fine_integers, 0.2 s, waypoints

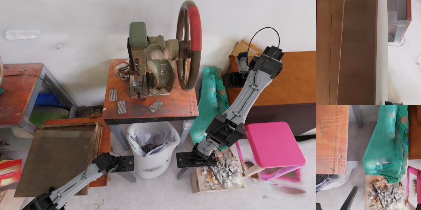R 268 -382 314, 47 0 -88, -1 -100 -1, 92. L -93 585 -130, 84 52 -19, 20 3 98, 36. Camera -175 2 919, 50 -3 -87, -6 -100 0
26802,-38207,31382,-30418,255,-7676,9220,-9315,58515,-13006,10791,17530,15208,3594

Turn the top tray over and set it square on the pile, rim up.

26803,-38204,31397,-30417,252,-7685,9220,-9418,59320,-11435,11564,17567,15043,1230
